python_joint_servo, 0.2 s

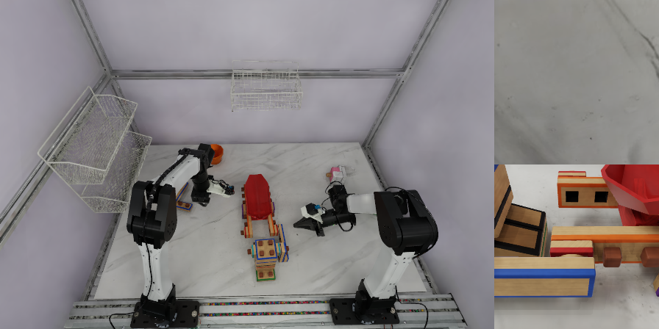R joints 3 107 48 -29 -67 -89, 269 -130 62, -5 92 -38, 100 6 2, 0. L joints -13 116 93 -64 0 83, 384 213 75, 3 -1 -100, -99 11 -3, 55. Camera -127 62 878, 65 -1 -76, -2 -100 0
right.servo_j([0.055, 1.862, 0.838, -0.509, -1.176, -1.561])
right.gripper.move(0.000)
left.servo_j([-0.228, 2.024, 1.615, -1.124, 0.001, 1.440])
left.gripper.move(0.055)

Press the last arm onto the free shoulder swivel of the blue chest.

right.servo_j([0.057, 1.859, 0.832, -0.515, -1.190, -1.555])
left.servo_j([-0.242, 2.097, 1.738, -1.295, -0.246, 1.530])
